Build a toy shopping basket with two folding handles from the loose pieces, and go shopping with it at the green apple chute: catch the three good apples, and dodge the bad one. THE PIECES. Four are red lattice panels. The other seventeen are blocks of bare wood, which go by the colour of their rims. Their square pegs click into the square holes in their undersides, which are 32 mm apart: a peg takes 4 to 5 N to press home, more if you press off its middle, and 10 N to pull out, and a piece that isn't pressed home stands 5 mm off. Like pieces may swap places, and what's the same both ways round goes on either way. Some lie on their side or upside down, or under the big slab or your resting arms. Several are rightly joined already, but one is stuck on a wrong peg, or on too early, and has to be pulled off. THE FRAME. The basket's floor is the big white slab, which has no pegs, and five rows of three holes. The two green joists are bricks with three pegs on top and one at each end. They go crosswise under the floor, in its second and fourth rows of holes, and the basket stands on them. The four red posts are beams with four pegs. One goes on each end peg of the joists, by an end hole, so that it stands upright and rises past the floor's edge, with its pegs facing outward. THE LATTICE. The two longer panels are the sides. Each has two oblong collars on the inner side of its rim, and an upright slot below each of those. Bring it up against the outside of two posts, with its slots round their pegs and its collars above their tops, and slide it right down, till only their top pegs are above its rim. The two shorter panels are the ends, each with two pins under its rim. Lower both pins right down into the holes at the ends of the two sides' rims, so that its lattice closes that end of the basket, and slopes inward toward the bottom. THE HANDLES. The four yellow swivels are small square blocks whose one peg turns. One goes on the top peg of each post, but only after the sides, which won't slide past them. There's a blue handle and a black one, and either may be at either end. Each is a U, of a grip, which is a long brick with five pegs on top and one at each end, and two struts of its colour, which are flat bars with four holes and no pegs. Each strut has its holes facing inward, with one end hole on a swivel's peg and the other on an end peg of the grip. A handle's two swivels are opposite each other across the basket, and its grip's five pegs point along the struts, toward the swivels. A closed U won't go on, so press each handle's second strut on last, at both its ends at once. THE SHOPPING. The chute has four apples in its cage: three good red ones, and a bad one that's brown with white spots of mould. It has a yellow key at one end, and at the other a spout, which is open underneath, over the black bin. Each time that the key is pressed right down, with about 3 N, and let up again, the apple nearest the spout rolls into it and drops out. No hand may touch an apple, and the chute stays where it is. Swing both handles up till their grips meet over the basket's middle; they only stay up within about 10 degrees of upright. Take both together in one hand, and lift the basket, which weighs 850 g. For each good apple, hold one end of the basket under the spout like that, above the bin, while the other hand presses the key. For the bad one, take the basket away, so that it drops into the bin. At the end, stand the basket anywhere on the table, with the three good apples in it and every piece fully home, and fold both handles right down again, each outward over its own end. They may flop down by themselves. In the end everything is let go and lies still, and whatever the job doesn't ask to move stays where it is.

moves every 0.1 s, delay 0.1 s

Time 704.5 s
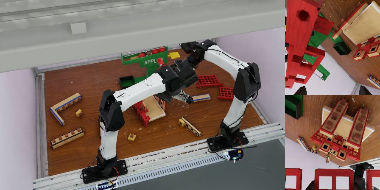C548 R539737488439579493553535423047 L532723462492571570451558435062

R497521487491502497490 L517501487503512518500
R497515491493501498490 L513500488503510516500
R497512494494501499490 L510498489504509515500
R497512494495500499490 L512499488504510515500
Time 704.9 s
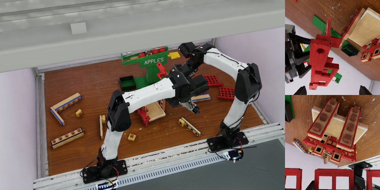C548 R539740486440579491552530420047 L541724458493569572435551444062

R498512493494500498490 L508500490503508513500
R498513493494500498490 L506500492502506512500
R498513493494500498490 L504499494502505510500
R498513493494500498490 L505499493503505510500
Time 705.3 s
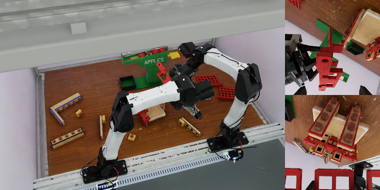C548 R539740486439579491552531420047 L545724455493567574427547451062

R498513493494500498490 L504501492502505510500
R498513493494499498490 L502500494502504509500
R498513493495499498490 L502500494502504508500
R498513493495499498490 L502499494503504508500
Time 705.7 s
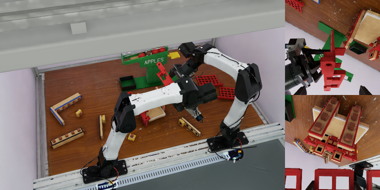C548 R539740486439579491552531420047 L547724453494566575423544455062

R498513493494500498490 L503500493503504509500
R498513493494500498490 L502500494502503508500
R498513493494500498490 L500500497502502507500
R498513493495499498490 L498500498502501506500
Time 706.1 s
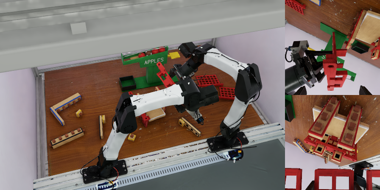C548 R539740486439579491552531420047 L549725451495565576420543458062

R498513493495499498490 L497499498502501506500
R498511494495499498490 L497499498502501505500
R498509495496500498490 L497499498501501505500
R498509496496500498490 L497500498501501505500
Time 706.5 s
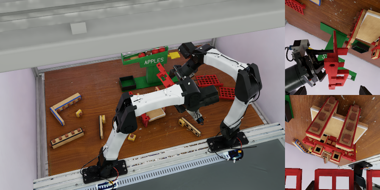C548 R539741485439579490552530420047 L549724451494565576420542458062

R499509496496500498490 L497499498501501505500
R499509496496500498490 L497500498501500505500
R499509496496500498490 L497500498501500505500
R499509496496500498490 L497500498501500505500
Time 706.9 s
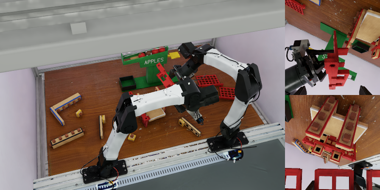C548 R539741485439579490552530420047 L549724451494565576419542458062

R499509496496500498490 L497500498501500505500
R499509496496499498490 L497500498501500505500
R499509497496499498490 L497500498502500505500
R499508497497500498490 L497501498502500504500
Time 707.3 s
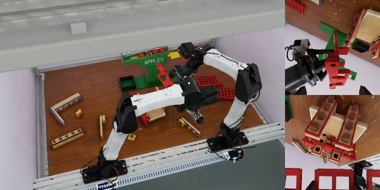C548 R539741485439579489552529420047 L549724451494565576419542458062

R499509498497500498490 L497501498501500504500
R500509498497500498490 L497501498501500504500
R500508499497500498490 L498501498501500504500
R500507499 L498501498501500504500
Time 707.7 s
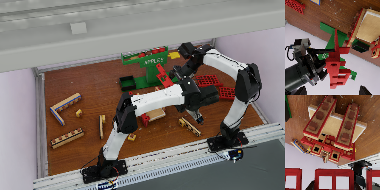C548 R539741484440579489552528420047 L548724452494565576419542458062

R500507499 L498501498501501504500
R499507500 L497501498501500504500
R500507499 L497501498501500504500
R499507499 L497501498501500504500
R500507499 L497501498501500504500
R500507500 L497501498501500504500
R500507499 L497503501502500504500
R500507499 L498506505502500503500
R500507500 L498510511
R500507500 L498513516
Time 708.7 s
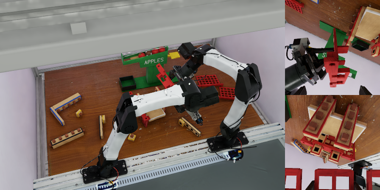C548 R539741484440579489552528419047 L548725452493564577418540459062

R499507500 L498511519502500499500
R500507499 L497508521502499498500
R500507500 L497502516502500496500
R500507499 L498497513502500495500
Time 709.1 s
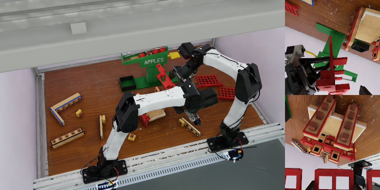C548 R539741484440579489552528419047 L548732456490564577417537459062

R500507499 L498496511502501495500
R500507500 L497495510502500496500
R500507499 L496496510502500496500
R499507500 L496495510502500496500
